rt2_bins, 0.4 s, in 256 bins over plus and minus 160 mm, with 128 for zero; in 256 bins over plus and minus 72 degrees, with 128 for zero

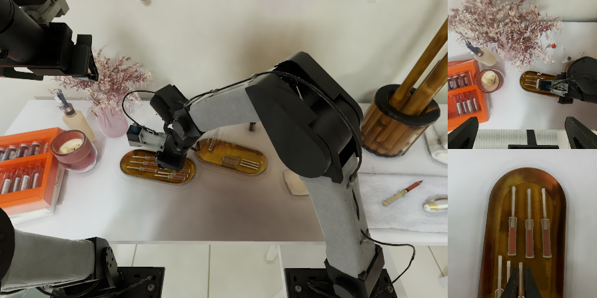R 294 166 27, 6 51 -86, 99 -12 0, 8. L 271 273 320, 47 1 -88, 0 -100 -1, 92. Camera -89 7 573, 62 0 -78, 1 -100 1

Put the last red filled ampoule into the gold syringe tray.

0 141 83 149 112 131 85 233 128 128 128 128 128 128 0
